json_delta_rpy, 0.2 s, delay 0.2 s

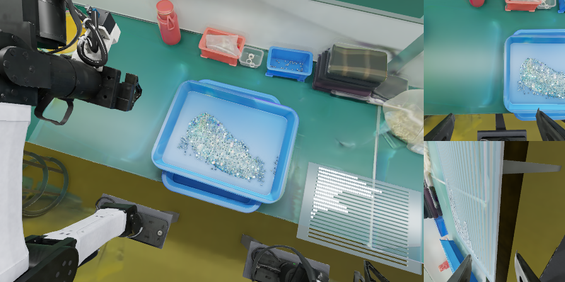R 68 -401 39, 74 4 -67, -67 -3 -74, 46. L 270 271 302, 46 -1 -89, -1 -100 1, 91. Camera 94 17 700, 29 9 -95, 29 -96 0

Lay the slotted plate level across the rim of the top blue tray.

{"right": {"position": {"x": 0.1, "y": -0.1, "z": 0.0}, "rotation": {"roll": -0.1, "pitch": 0.1, "yaw": 0.0}}, "left": {"grip": 1.00}}
